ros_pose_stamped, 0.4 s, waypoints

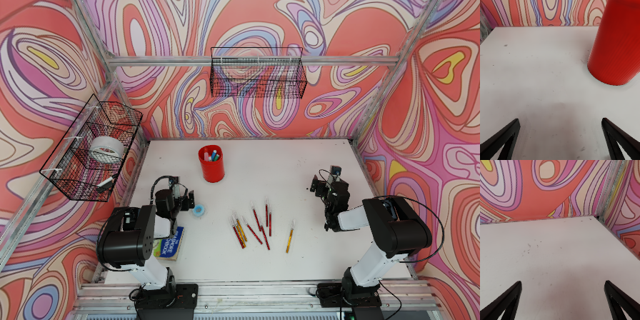R 418 -315 101, 94 -20 -29, -20 -98 3, 93. L 379 313 56, 88 -4 -48, -3 -100 3, 93. Camera -115 65 881, 63 -1 -77, -1 -100 0
right_pose: {position: {x: 0.4179, y: -0.3145, z: 0.1015}, orientation: {x: 0.800, y: -0.069, z: 0.591, w: 0.073}}
right_gripper: {position: 0.0926}
left_pose: {position: {x: 0.3785, y: 0.3133, z: 0.0563}, orientation: {x: 0.860, y: -0.006, z: 0.509, w: 0.022}}
left_gripper: {position: 0.0926}

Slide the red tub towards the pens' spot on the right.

left_pose: {position: {x: 0.4409, y: 0.2753, z: 0.0808}, orientation: {x: 0.756, y: -0.226, z: 0.581, w: 0.202}}
